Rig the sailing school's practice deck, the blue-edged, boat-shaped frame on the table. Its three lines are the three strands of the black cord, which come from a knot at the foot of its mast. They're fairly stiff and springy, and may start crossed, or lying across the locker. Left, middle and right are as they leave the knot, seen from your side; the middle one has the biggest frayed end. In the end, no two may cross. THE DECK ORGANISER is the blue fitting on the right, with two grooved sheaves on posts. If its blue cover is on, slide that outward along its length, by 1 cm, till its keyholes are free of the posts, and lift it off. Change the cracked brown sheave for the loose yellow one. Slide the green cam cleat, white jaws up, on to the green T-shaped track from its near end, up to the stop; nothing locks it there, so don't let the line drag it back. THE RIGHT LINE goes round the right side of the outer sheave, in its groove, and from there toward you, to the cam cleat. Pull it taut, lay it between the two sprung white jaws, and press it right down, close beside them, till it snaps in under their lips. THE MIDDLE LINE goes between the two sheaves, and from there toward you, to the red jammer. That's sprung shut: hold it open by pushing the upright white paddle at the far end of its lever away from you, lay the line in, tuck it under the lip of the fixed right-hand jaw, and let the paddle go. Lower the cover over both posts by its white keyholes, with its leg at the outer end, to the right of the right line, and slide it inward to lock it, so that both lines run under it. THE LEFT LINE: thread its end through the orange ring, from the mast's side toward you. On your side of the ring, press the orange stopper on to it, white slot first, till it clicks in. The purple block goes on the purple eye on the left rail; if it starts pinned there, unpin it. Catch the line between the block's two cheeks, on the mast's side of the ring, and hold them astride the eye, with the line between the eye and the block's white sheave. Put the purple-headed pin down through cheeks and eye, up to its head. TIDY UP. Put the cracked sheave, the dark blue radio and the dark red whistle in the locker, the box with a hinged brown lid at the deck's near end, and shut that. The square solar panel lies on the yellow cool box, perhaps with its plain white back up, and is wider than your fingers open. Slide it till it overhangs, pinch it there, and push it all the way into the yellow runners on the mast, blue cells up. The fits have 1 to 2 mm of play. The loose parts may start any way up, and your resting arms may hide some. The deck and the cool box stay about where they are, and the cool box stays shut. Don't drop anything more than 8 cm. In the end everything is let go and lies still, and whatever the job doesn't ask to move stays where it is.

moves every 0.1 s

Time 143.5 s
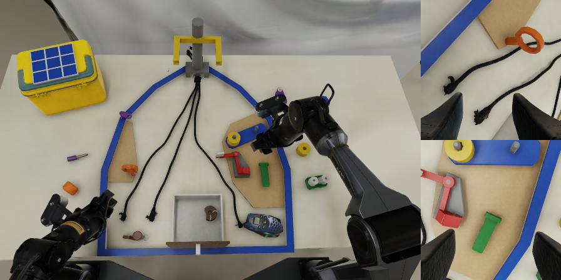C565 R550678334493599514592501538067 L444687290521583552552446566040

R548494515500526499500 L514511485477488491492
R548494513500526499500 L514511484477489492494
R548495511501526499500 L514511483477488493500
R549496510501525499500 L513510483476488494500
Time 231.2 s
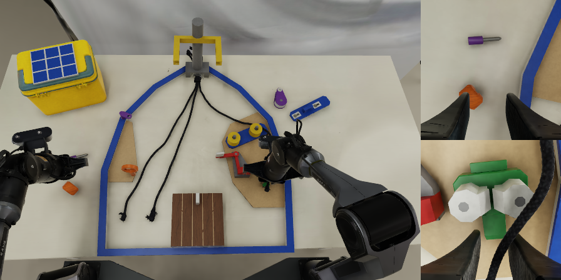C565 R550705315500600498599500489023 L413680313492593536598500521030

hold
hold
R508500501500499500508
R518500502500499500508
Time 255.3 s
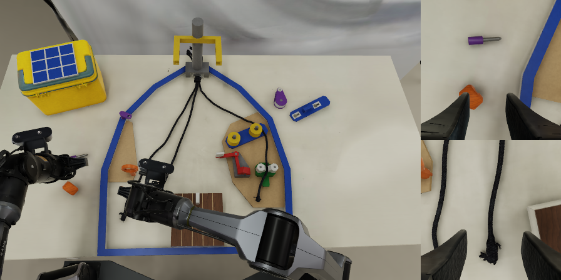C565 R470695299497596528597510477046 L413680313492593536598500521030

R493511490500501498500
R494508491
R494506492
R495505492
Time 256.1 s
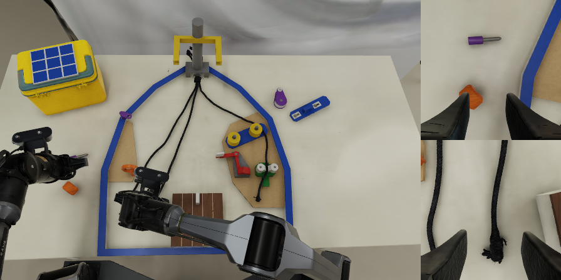C565 R468700296499596528597508475046 L413680313492593536598500521030

R498499495
R498498496
R499499496
R499499495
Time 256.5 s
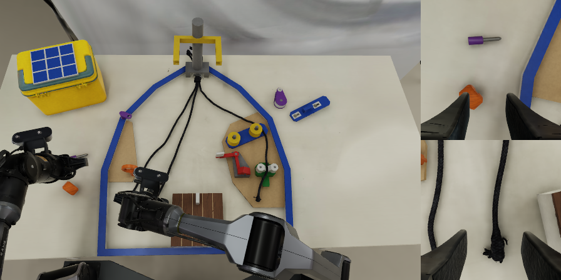C565 R467700296499596529597508476046 L413680313492593536598500521030

R499499496
R500499497
hold
hold
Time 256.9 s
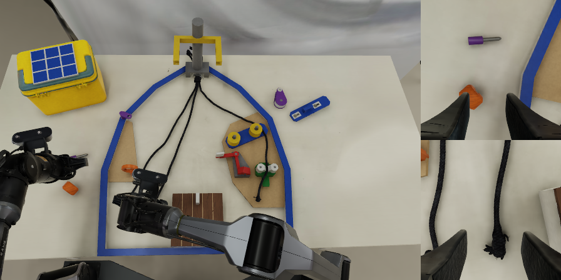C565 R467700295499596529597508476046 L413680313492593536598500521030

hold
hold
hold
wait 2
R500507502503498497493
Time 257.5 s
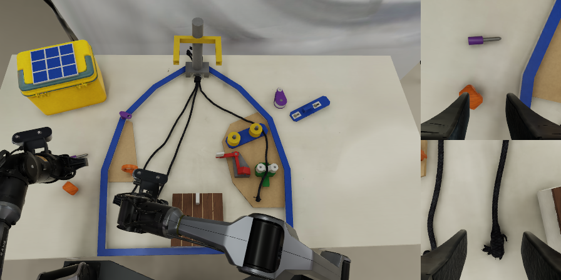C565 R467700295499596529597508476044 L413680313492593536598500521030

R499514504506495494493
R499520505508493491486
R500522505507493491489
R500516505505495493494
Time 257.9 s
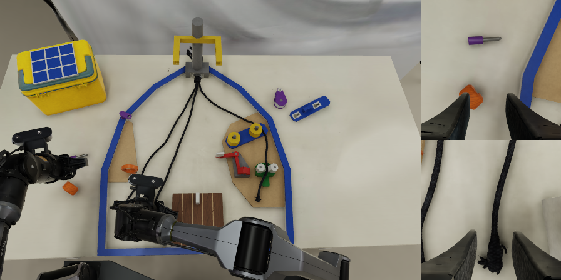C565 R467706296505593536599501483029 L413680313492593536598500521030

R500513505504497495500
R500510505503498497500
R500510504502498497500
R500508503
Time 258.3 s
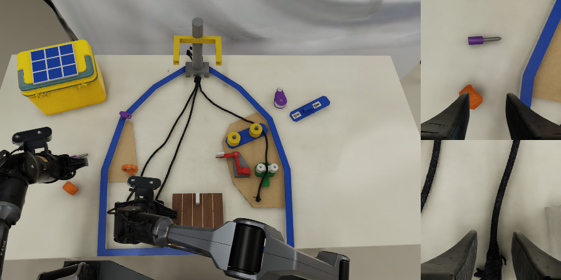C565 R467709297508592539599498486029 L413680313492593536598500521030

R499509502
R499509502
R499510503
R499508503
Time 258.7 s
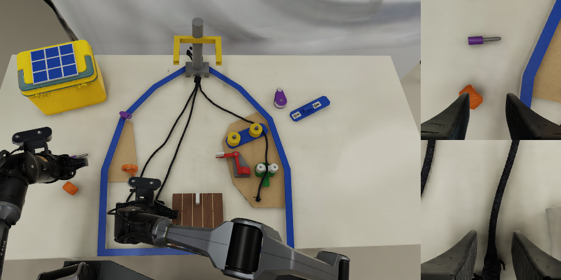C565 R468711297509592539599496486029 L413680313492593536598500521030

R498506503
R499505502
R499505502
R499505502
R499505502
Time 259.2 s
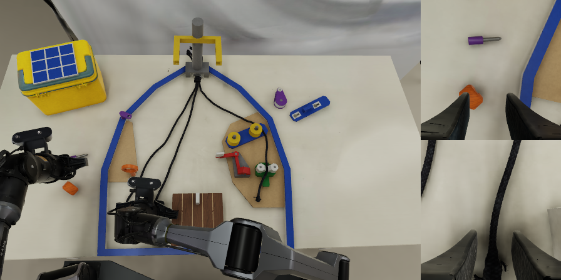C565 R467711298509591539599497486029 L413680313492593536598500521030

R500504502
R501503502
R501502502
hold
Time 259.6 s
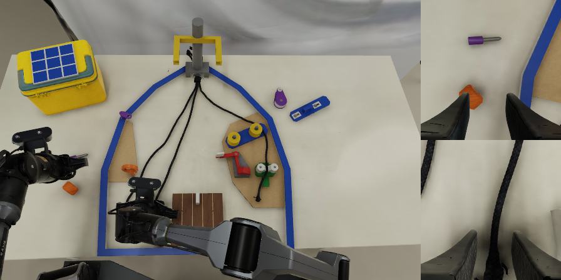C565 R467712298508592539599497486029 L413680313492593536598500521030

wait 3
R500502500
R500504500
R500503500
hold
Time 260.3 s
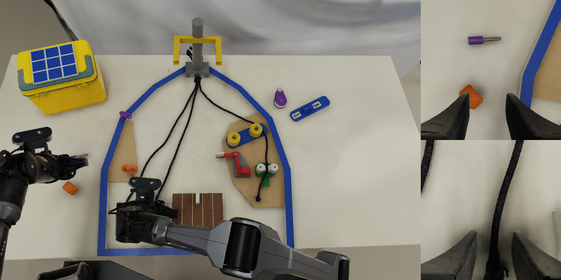C565 R467713298508591540599497486029 L413680313492593536598500521030

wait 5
R500503500
R500505500
R500505499
R501505499
R501505499
R501505499
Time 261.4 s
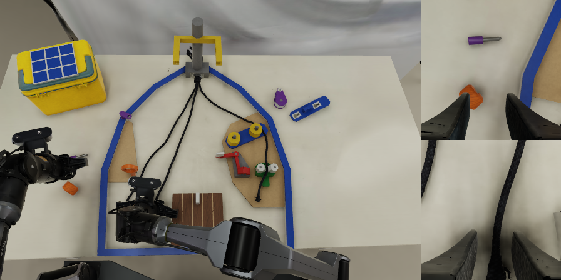C565 R467713298508591540599498486029 L413680313492593536598500521030

R501505499
R502505499
R501504499
R501504499
R501504499
R501504499
R501504499
R501503499
R501503499
R501503499
R501503499
R501503499
R501503499
R501502499
R501500499
R501500499499500500471
R501501499499500500471
R504501499499501499485
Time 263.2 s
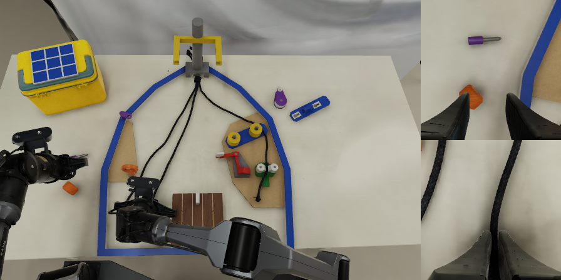C565 R465713299504591540599501487006 L413680313492593536598500521030

R506500498499501497495
R506500498499501497495
R507500498499501497495
R506500498
R506500499
R506500499
R506500499
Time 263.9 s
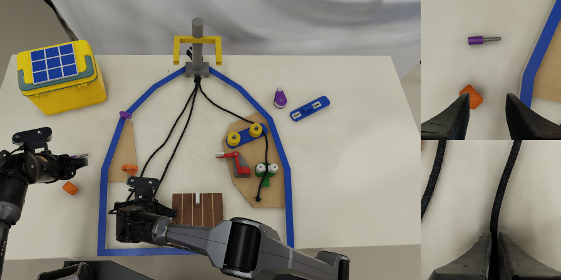C565 R465713299505591540599500488006 L413680313492593536598500521030

R506500499
R506500499
R506500499
R506500499
R504500499
R503500500
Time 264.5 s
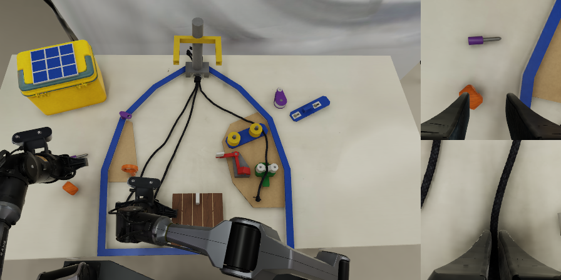C565 R466713298506591540599499487006 L413680313492593536598500521030

hold
hold
R502486500
R502471500
R504450503499502507495
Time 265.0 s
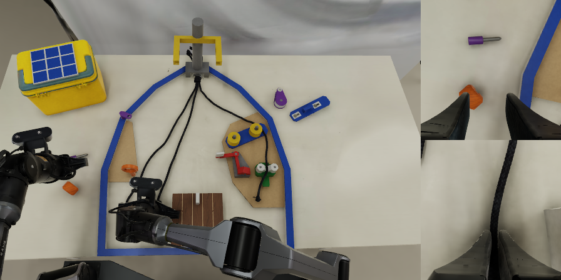C565 R470712297512592537599493486006 L413680313492593536598500521030

R502429508498504517495
R504417511498505525495
R508416512498504527495
R515433508499497518495
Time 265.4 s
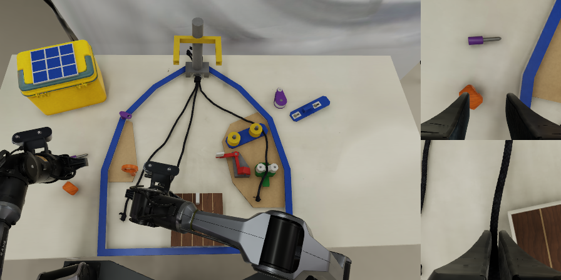C565 R477693299501595530598505478006 L413680313492593536598500521030

R520448504500491510495
R523459500500487504495
R527467499500486502495
R529470500500486502495
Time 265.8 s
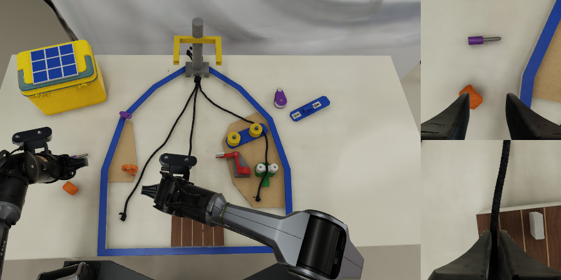C565 R488685299499597525599503489006 L413680313492593536598500521030

R532473500501486502495
R520476502502489504495
R520479503502489504495
R523481504502488504495
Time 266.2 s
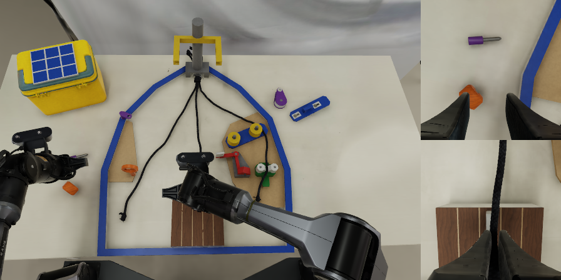C565 R501683298502598521600497501006 L413680313492593536598500521030

R529482505502487504495
R518482506503489505495
R517483507504489506495
R521484509504488506495
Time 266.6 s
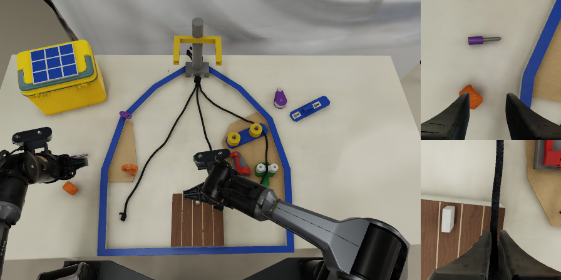C565 R513683299504598518599494512006 L413680313492593536598500521030

R528484510504487505495
R518484509504489506495
R518484511505489507495
R522485513505488507495
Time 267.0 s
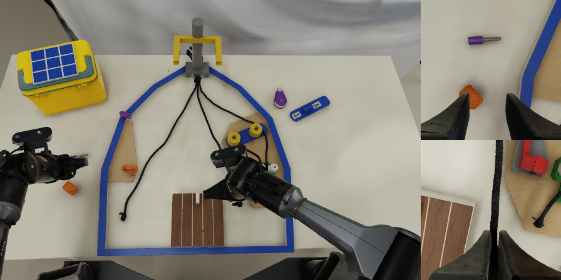C565 R524683301501599517597495523006 L413680313492593536598500521030

R529485515505487507495
R520485513506490506495
R520486515506489506495
R524486517506489506495
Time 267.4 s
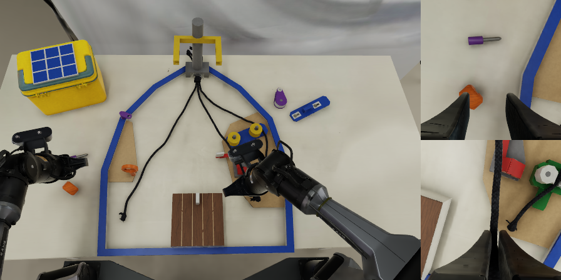C565 R533682304498599516595497532006 L413680313492593536598500521030

R531486520506487505495
R522486516506489505495
R522486518507489504495
R526486521507488504495
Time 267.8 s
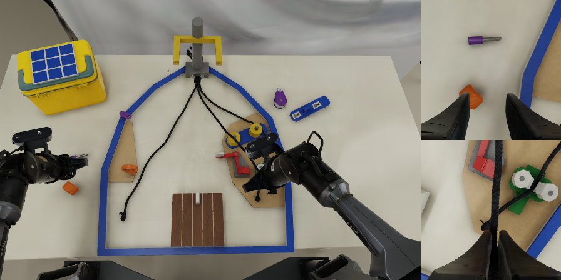C565 R544682309492599514590501544006 L413680313492593536598500521030

R533486525507487503495
R524486521507490502495
R525489522506490502495
R529491524506489501495
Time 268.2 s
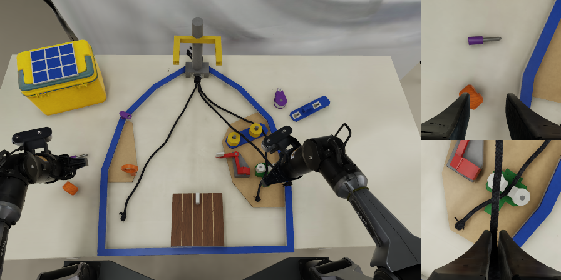C565 R553682314488598513585503553006 L413680313492593536598500521030

R536493527506487501495
R535502523508488501495
R533512519509489502495
R530518515510491502495
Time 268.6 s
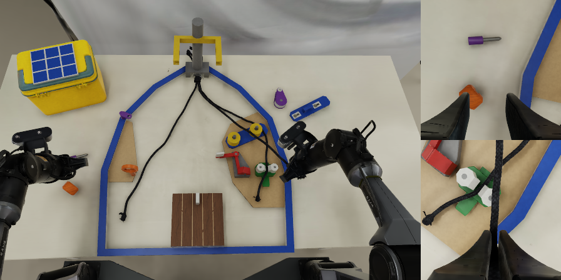C565 R563687320481597514578506563006 L413680313492593536598500521030

R522512512509494500495
R517512508508496499495
R514512506508498499495
R514513505508499499495
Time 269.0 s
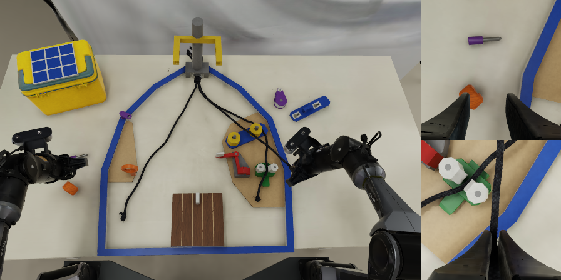C565 R566692320478596517575506566006 L413680313492593536598500521030

R512507505506500499495
R511505504506500498495
R510504503505500498495
R510505503505500497495
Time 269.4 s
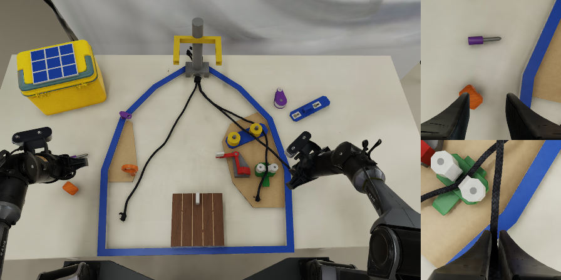C565 R567697320475595520575506566006 L413680313492593536598500521030

R510505503505500497495
R511505503505500497495
R511504502505500498495
R511504502504500498495
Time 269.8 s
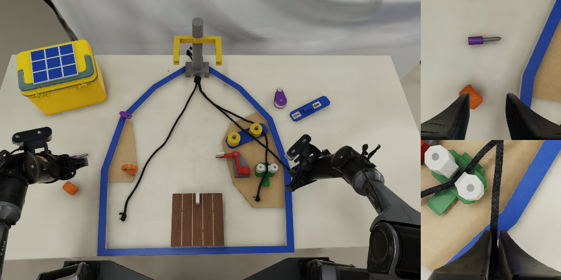C565 R568700320474594522575505566006 L413680313492593536598500521030

R510503502504500497495
R510501502503500496495
R510499502503500496495
R510498502503500496495
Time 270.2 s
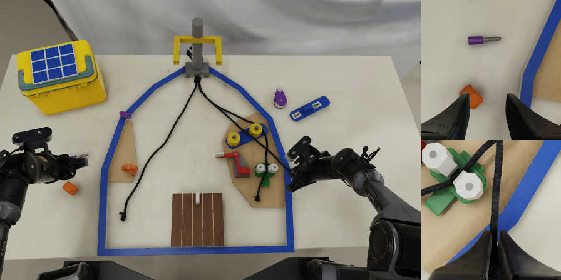C565 R568701320474594523575505566006 L413680313492593536598500521030

R510498502503500496495
R510497502503500496495
R510497502503500496495
R510497502502500496495
R510497503502500496495
R510497503503500496495
R510497503503499496495
R510497503503499496495
R510497503503500496495
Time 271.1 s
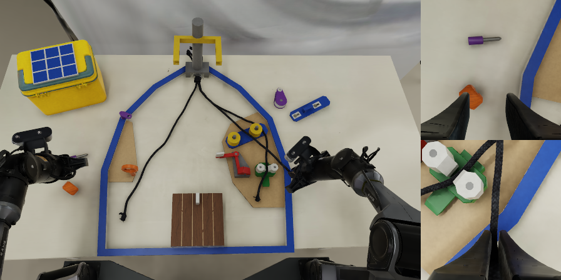C565 R568701320474594523575505566006 L413680313492593536598500521030

R510497503503500496495
R505493503499501493495 L512500509500497495500
R500490504495502490495 L524501518499495490500
R497487505492502488495 L532501524499494487500
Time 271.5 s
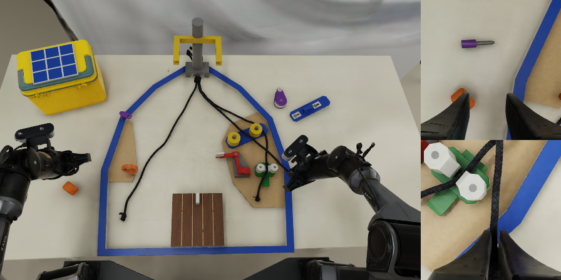C565 R566700319478596518576505565006 L416679317495593536597496524030

R495485505491502487495 L538503524497493485492
R493484506492502488495 L541503522496493485492
R492483507492502488495 L542504521495493485495
R489485504496503491495 L543504518494493485495
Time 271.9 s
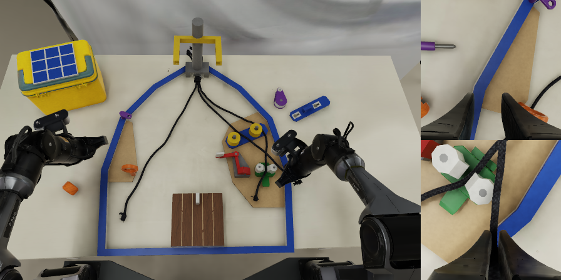C565 R563699319488599506577505563006 L426680324505594535594484530022

R485488499500505494495 L544505517494493485495
R481490496504506497495 L545505515493493486500
R479490495505507498495 L546506514492493486500
R478490494505508499495 L547506512492494487500
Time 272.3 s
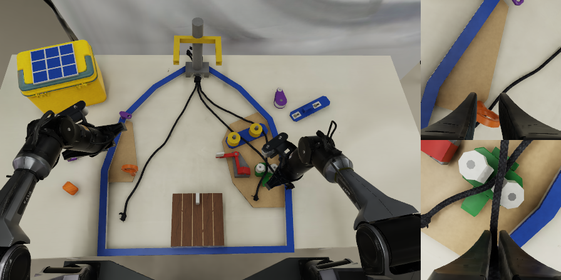C565 R558698315493600502582505558006 L440681330517594531588472538018

R478490496506509499495 L547506510492494487500
R478489498507511499495 L547507508491494488492
R478490498507511499495 L548507506490494488492
R477491497507511499495 L548507505490494488500
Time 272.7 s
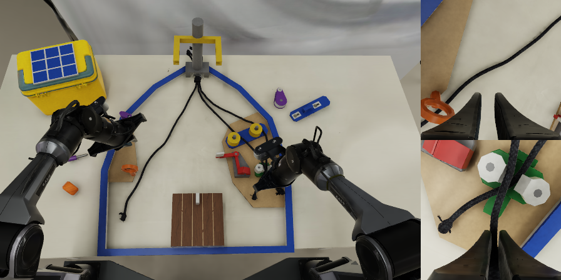C565 R551698311495600504590503544006 L456682335528593524580463547010

R477492496509511501495 L548507502489494489500
R477493495511511502495 L548508500489494490500
R477494493512511503495 L548508499489494490500
R476493496514512503495 L548509497488495490495
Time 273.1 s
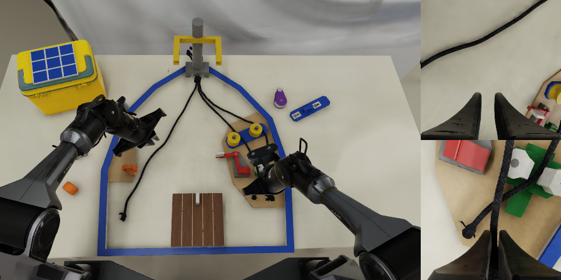C565 R545699308496599511595500532006 L470685337537591518573460556008

R477493498514513503495 L548509495488495491495
R478493498513512503495 L547509494487495491500
R477493499513512503495 L547509492487495492496
R476493499513513503495 L547510490487495492500
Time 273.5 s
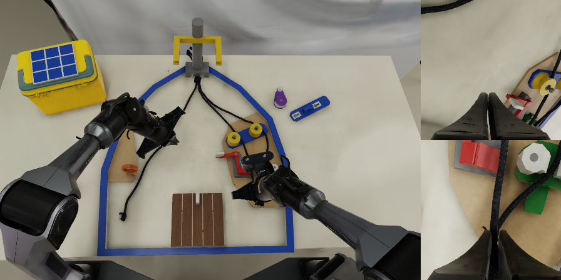C565 R539699305498598522598498518006 L485687337544589510566460564000

R475492499513513503495 L547510488487495493500
R474492499512513503495 L547511486486496493500
R473493499510513503495 L545511485486496494500
R473494499509512503495 L541510485487496495500
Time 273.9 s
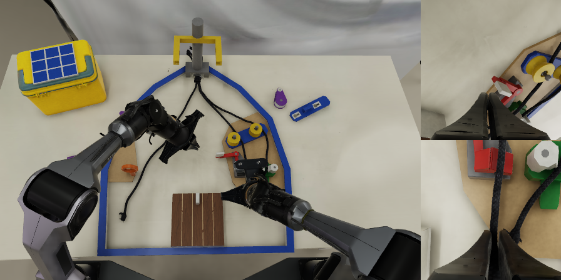C565 R534700304502595531600497505006 L498690334549587503560463571000

R477493500507509503495 L531508487490497496500
R484492500505505503495 L525508488491498497500
R487492500503502503495 L521509490492498497500
R488492500503500503495 L519510490493499498500
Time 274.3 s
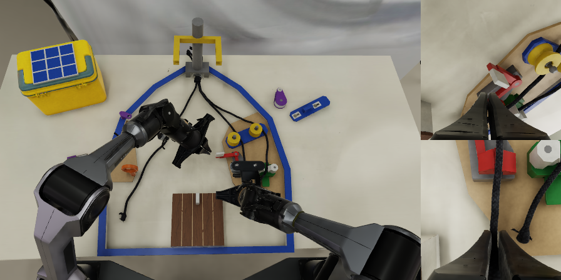C565 R532700304505594534600496495006 L507693332553585497556468576000

R488492500503499503495 L516509490494499498500
R488491500503499504495 L514508492495499498500
R488491500502498504495 L512506494496499498500
R489492500502499503495 L512506495496499498500
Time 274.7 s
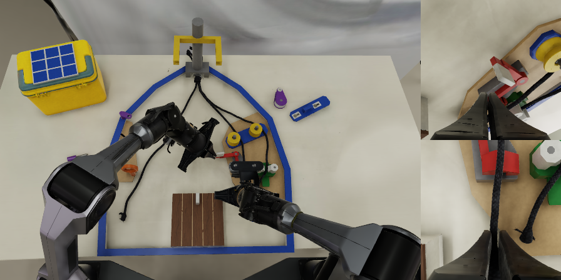C565 R530699304505593535600496496006 L510695330554584493555471578000

R492493500502499503495 L511505495496499499500
R494495500 L511505494496499499500
R496496500 L510505495497499499500
R496496500 L508503496
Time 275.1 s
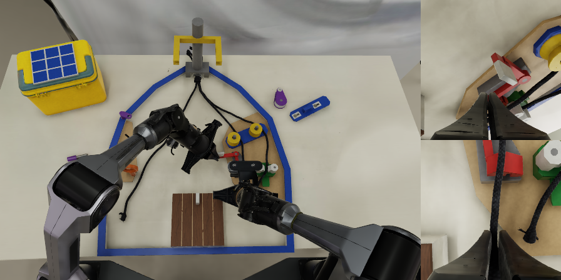C565 R530699304504593536600497496006 L512697329554584492555472579000

R496497500 L505502497
R496497500 L504501498
R496496500 L504501499
R496496500 L504502499
R497497500 L503501499
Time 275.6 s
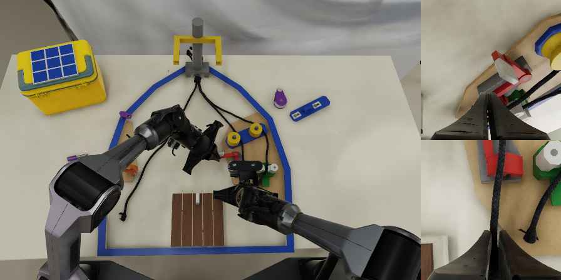C565 R530699304504593536600497496006 L513697328555583491554473579000

R497497500 L502501499
R497498500
R497498500
R497498500
R497498500
R497498500
R497498500
R497498499
R497498499
R497498500
R497499500
R497499500
R494499499501501501495 L503506500
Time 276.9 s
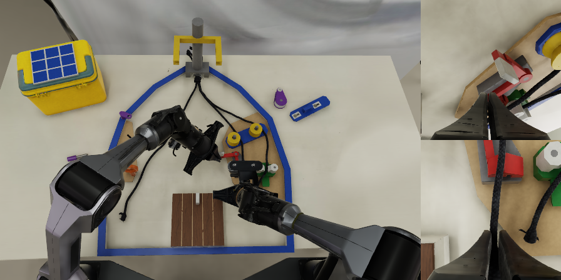C565 R529698304504593537600498496006 L514697328555583491554473580000

R491499499502502501495 L507512501
R489500499503504501495 L509516501
R489501499503505500495 L510517501
R491502499502503500495 L506511507
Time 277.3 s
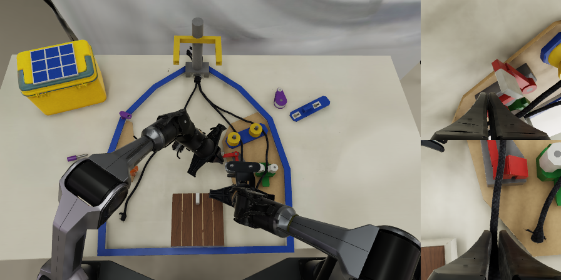C565 R527698304505592540600498491006 L516702328555583490554474580000

R493501499 L502505514
R494501498 L498501518
R495501498 L495499520
R494501498 L493501523
